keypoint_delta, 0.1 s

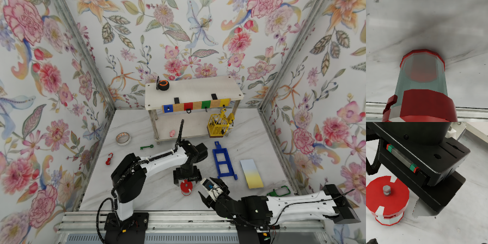R 98 736 229, -54 49 69, 69 -22 69, 77. L 13 790 260, 4 97 -25, 99 -1 12, 87. Camera 878, -1 77 64, 100 1 0

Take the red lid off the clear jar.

R500500500497501497503499503 L496507494503501503494499499
